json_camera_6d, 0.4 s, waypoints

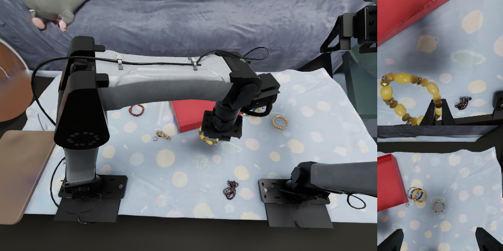R 364 -180 376, 0 2 100, 100 0 0, 92. L 88 38 494, 2 51 86, 98 16 -12, 9. Camera 548, 0 -50 -87
{"right": {"position": [0.364, -0.180, 0.376], "rotation": [0.003, -1.000, 0.021, 1.000, 0.003, 0.002], "gripper": 0.092}, "left": {"position": [0.088, 0.038, 0.494], "rotation": [0.199, -0.845, 0.496, 0.980, 0.163, -0.116], "gripper": 0.009}}

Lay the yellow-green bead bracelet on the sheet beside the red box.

{"right": {"position": [0.364, -0.180, 0.376], "rotation": [0.002, -1.000, 0.020, 1.000, 0.002, 0.002], "gripper": 0.092}, "left": {"position": [0.131, 0.078, 0.507], "rotation": [0.165, -0.844, 0.510, 0.986, 0.151, -0.069], "gripper": 0.000}}
